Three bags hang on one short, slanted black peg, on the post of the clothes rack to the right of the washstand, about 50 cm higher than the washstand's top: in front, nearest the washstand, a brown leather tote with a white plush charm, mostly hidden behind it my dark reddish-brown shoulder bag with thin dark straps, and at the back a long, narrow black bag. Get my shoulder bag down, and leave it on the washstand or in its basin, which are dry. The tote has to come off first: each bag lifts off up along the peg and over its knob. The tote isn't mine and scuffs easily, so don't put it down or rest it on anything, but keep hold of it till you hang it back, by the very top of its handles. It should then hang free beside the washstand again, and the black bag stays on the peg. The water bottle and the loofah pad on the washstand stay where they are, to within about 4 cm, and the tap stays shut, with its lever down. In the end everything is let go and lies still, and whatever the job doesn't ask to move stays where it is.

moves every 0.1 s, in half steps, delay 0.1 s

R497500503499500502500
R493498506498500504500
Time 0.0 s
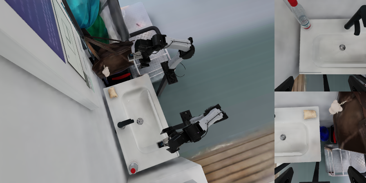C575 R498784379454587485468499595095 L541781248455587483465501594095

R480494517493498512495
R467488527488498519495
R451480538481494529490
R440470539476490540493
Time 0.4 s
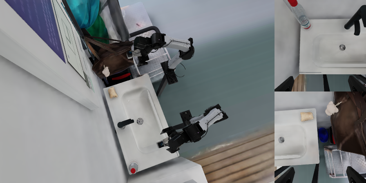C575 R495785385451586484472501596089 L541781248455587483465501594095

R452470521481486535500
R447464517479484539493
R440458518477482543493
R452464516481486535500
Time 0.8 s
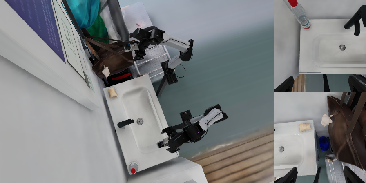C575 R487783392439576477472506596079 L541781248455587483465501594095

R445466522482486538493
R436466523478484541493
R446474518481486533500
R441470527480488537493
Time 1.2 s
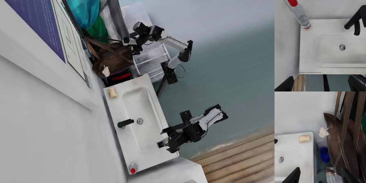C575 R479780399428563470470510595071 L541781248455587483465501594095

R437464530478486541493
R448466519481486535500
R444466530480488537493
R439462531476488540493
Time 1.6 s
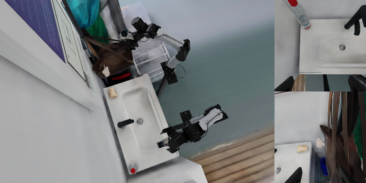C575 R471778406420549465467513593063 L541781248455587483465501594095

R451464523481488535500
R444464528477490538494
R444462524476490540494
R454464517481490533500
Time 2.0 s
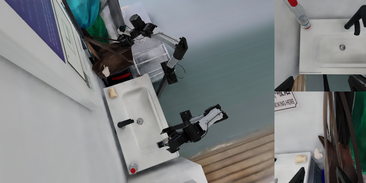C575 R463776411415532459463517591054 L541781248455587483465501594095

R453466508484492532500
R453464497485492530500
R456468492485492530500
R465474491488492523500
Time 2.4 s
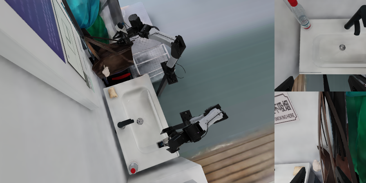C575 R455774414411517457460520590052 L541781248455587483465501594095

R471476486491492520495
R477476482493494517495
R478482480494494515500
R477490482493494512500
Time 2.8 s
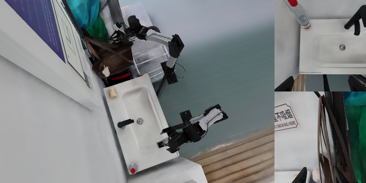C575 R451772413411507455457520588048 L541781248455587483465501594095

R478494486493496510500
R482496490494498508500
R484494491497498507500
R486496492497500507500
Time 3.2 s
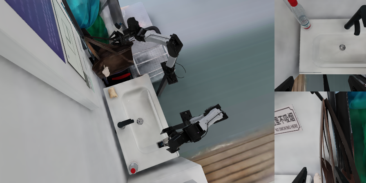C575 R449771411412502453454520587048 L541781248455587483465501594095

R487498494
R489502495
R492502499
R492502499
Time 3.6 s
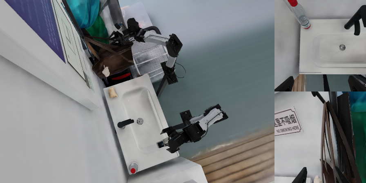C575 R448770410412500452453519586048 L541781248455587483465501594095

R493504497
R492504499
R494506499
R494506499
R493506497
R493506497
R494506499
R494506499
R494506499
R489506495
R483506493
R466504483
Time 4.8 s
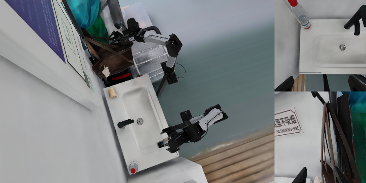C575 R447770410412500453453519586048 L541782248455587483465501594095

R452498475
R437490469
R431478468
R432472471
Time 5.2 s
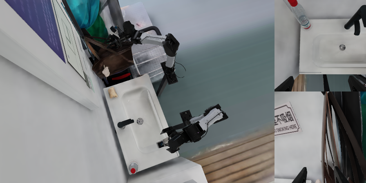C575 R440773405413501451452521585048 L541782248455587483465501594095

R435476474
R450482485
R462492497498508499500
R473500506499508497500
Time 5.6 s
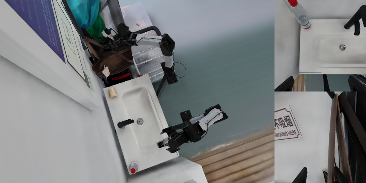C575 R432770399414499450450519585047 L541782248455587483465501594095

R478504510499508497500
R480504511499508497500
R480504511499508497500
R482504512499508497460
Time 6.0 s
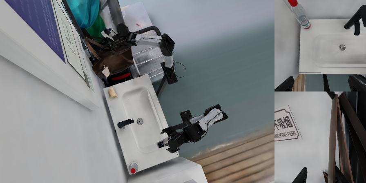C575 R432769399414499450451520585047 L541782248455587483465501594095

R482504512499508497460
R488500502500502500473
R496492489500496500491
R496492489500496500493
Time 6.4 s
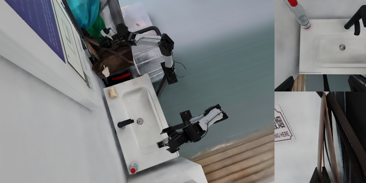C575 R430771402411500455456521587008 L541782248455587483465501594095

R496492489502496501493
R496492489502496501493
R497482488501496503493
R498470488502496505493
R504454486502496510493
R508438486503496512493
R513418484504496515493
R519398482507496518493
R521386476507496520493
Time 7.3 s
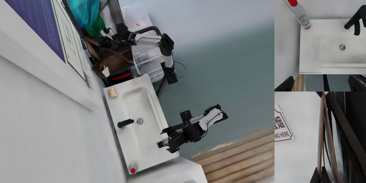C575 R430771402411501454456522587007 L541782248455587483465501594095

R524374475508496523494
R528362471509498525494
R533348468510498528494
R539334465508498532494
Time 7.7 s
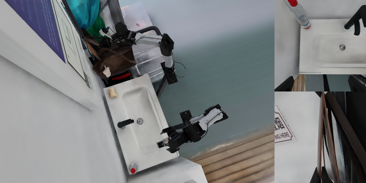C575 R430770402411505454457525587007 L541782248455587483465501594095

R548322460509496534494
R561314463509496534494
R576306469508498536494
R592296472510498537494
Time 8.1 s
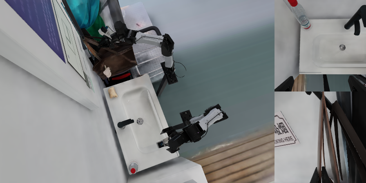C575 R430764399412507454457527586007 L541782248455587483465501594095

R602290474510498537494
R608288470510496537494
R615294464510494537494
R623300446509490534494
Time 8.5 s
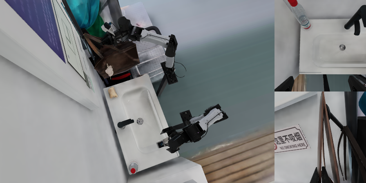C575 R438750397411506454457526586007 L541782248455587483465501594095

R630304430508486532494
R637314413507480529494
R644322398507476529494
R650352384506468527494
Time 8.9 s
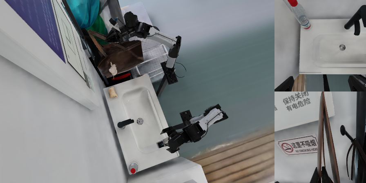C575 R449734391413504451453524585007 L541782248455587483465501594095

R654380379505464524494
R656404380504462521494
R655418381502460520494
R652426382502460520494
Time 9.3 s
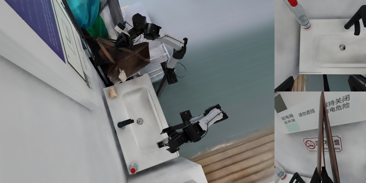C575 R465725373422504437440525576007 L541782248455587483465501594095

R647436385500460520494
R636444384501460518494
R629448386499460517494
R617454385499460517494 L499498502
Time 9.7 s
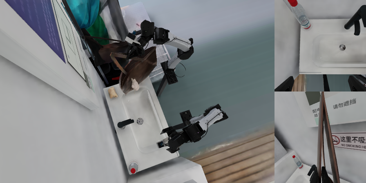C575 R483723353438505422425526561007 L541782248455587483465501594095

R608456385497462518494 L500498504501500503500
R602454389496464520494 L499492517505502509500
R598450394493466521494 L498486530507506514500
R588444407491470522494 L496474550513510525495
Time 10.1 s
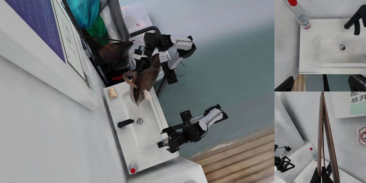C575 R498725330460507409413528541007 L541782248454587483466500594095

R574442419491474522494 L492462569517512536495
R548440449488486523494 L489454582521514544493
R533434475485494524494 L486452590523516547500
R525424502483500525494 L482450592527516549494
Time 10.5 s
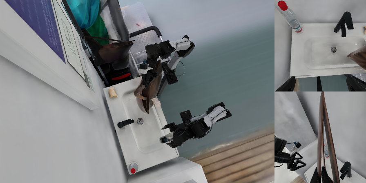C575 R508728315476510404408529526007 L542778257442581492471489595088

R525418513482502527494 L480448592529516549500
R527418514482500527494 L479446591529516549494
R527418514482498527494 L479442589528516551500
R529418514482498527494 L478438586528516551495
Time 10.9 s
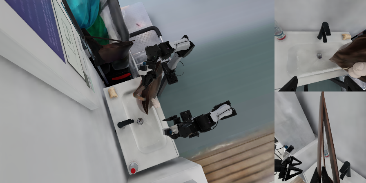C575 R507728314474511404408529528007 L541774271426567506483473595080

R529418514482498527494 L479436585528516551500
R529418514482498527494 L480432583527514553494
R529418514480498526494 L481430581527514553495
R529418514480498526494 L482426577529510554494
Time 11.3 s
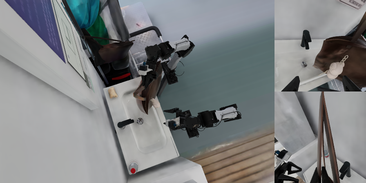C575 R507728314474511404408528528007 L540769286415548522500459591074

R527422514483498525494 L479424569529506554500
R527426514483498523494 L480420568529504554494
R527428514484498522494 L481416564530502556500
R526436511485498520494 L485410561532502557494
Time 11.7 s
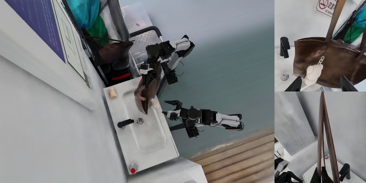C575 R507726314474509404408527528007 L539764301411528536519450585066

R524440510485498520494 L486410557532500557500
R522442509485498520494 L489404556534500558494
R521442511486498518494 L492402555536500559500
R521442511486498518494 L493404551537500557495
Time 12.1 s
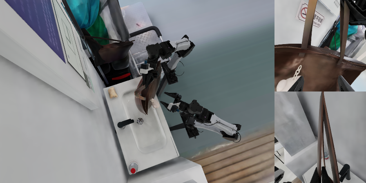C575 R508725314474508404408526527007 L537759314411505545536447577059

R521442511486498518494 L494408550536502554500
R521442511485498520494 L496418540532502548500
R521442511485498520494 L503424529528502542500
R521444511486498518494 L508432512522498535500
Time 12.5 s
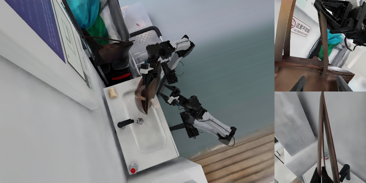C575 R508725314474508404407526527007 L535753325414483548549446568056

R521446511486498518494 L513440501518498529500
R521446511487498516494 L513454495513498521500
R521448511488498517494 L511468494507498514500
R521448511488498517494 L509478495504500511500
